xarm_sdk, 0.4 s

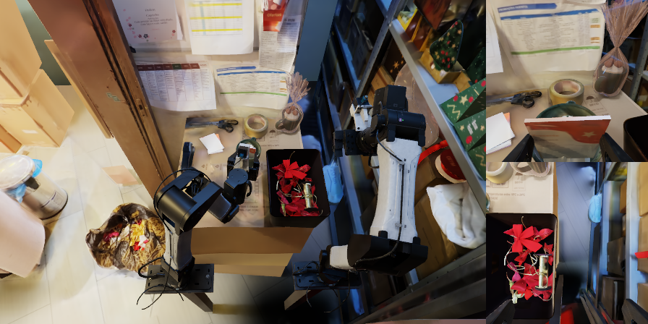R 277 -279 308, 46 -1 -89, 0 -100 1, 95. L 386 12 134, 97 -21 -8, -21 -98 -1, 61. Camera -172 39 921, 55 -1 -83, -2 -100 0
right.set_servo_cartesian([276.8, -279.2, 308.3, 179.4, -27.5, 0.3])
right.set_gripper_position(850)
left.set_servo_cartesian([385.6, 11.8, 133.7, -171.4, -85.3, -20.9])
left.set_gripper_position(547)

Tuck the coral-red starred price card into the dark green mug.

right.set_servo_cartesian([276.8, -279.1, 308.4, 179.4, -27.5, 0.3])
left.set_servo_cartesian([384.6, 10.9, 130.5, -173.1, -84.4, -19.9])
left.set_gripper_position(713)
